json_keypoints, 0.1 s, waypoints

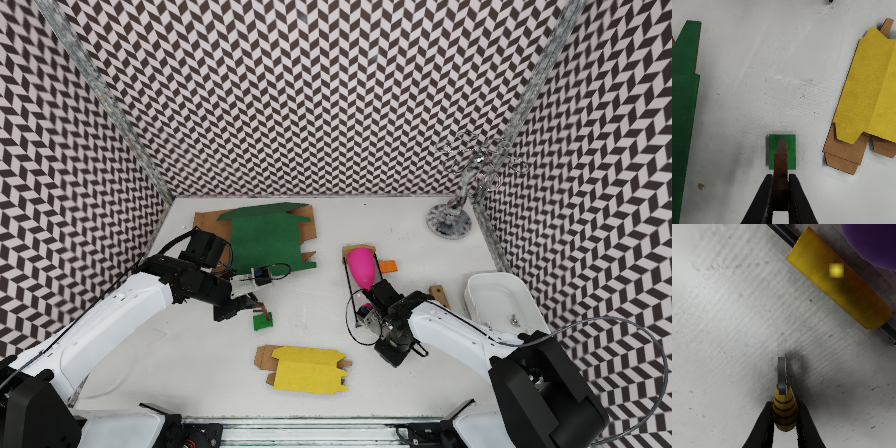R 185 -192 14, 0 0 -100, 73 -68 0, 17. L 264 152 127, 13 -48 -87, -97 -26 0, 12. Camera -42 -53 797, 64 0 -77, 0 -100 -1
{"right": {"points": [184.6, -191.4, 134.2, 171.1, -179.1, 14.2, 198.3, -204.3, 14.3]}, "left": {"points": [248.9, 209.9, 231.4, 249.2, 148.1, 127.4, 279.7, 156.3, 127.4]}}

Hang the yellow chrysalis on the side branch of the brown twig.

{"right": {"points": [184.5, -190.8, 134.9, 172.1, -179.5, 14.8, 197.2, -202.5, 14.9]}, "left": {"points": [248.8, 209.8, 232.0, 252.2, 148.6, 128.0, 276.6, 155.1, 128.1]}}
